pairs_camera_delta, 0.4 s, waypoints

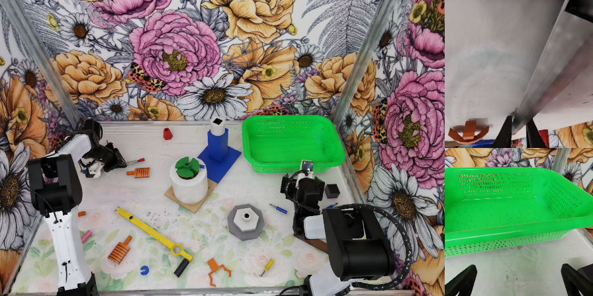R 277 106 948, 21 -47 86, 98 12 -17, 92. L -395 63 1075, 32 35 88, -48 -74 47, 15. Camera 876, 0 -65 -76

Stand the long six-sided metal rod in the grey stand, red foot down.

R: position x=+0 y=+0 z=+0 | L: position x=+3 y=+6 z=-8 rotation rx=-1.5 ry=-0.5 rz=-0.5 grip=-15
